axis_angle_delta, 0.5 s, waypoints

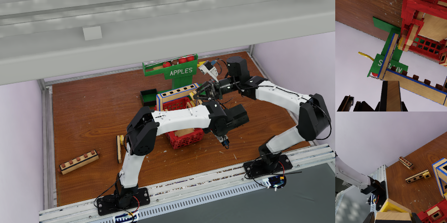R 214 -37 293, 3 98 -19, 83 -13 -55, 40. L 160 -73 233, 82 -13 -55, -11 92 -38, 15. Camera -598 311 1164, 65 -19 -74, -27 -96 1

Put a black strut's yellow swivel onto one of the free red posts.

right position: 0.0 0.1 0.0; rotation: 0.10 -0.92 0.38 12.9; gripper: 0.0
left position: 0.0 0.1 -0.1; rotation: 0.62 0.34 0.71 0.3; gripper: 0.0
